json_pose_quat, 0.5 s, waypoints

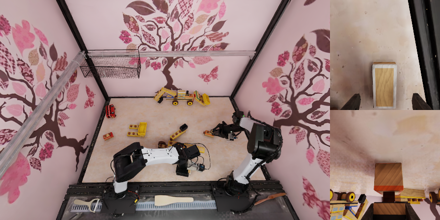R 345 -296 58, 24 60 -76, -93 36 -1, 31. L 105 -64 41, -6 -25 -97, -97 26 0, 59. Camera -123 63 887, 63 -1 -77, -2 -100 0
{"right": {"position": [0.345, -0.296, 0.058], "rotation": [0.287, -0.530, 0.775, 0.191], "gripper": 0.031}, "left": {"position": [0.105, -0.064, 0.041], "rotation": [0.102, 0.604, -0.786, 0.080], "gripper": 0.059}}

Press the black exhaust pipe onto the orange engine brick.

{"right": {"position": [0.346, -0.296, 0.055], "rotation": [0.270, -0.534, 0.779, 0.187], "gripper": 0.018}, "left": {"rotation": [0.101, 0.604, -0.787, 0.081]}}
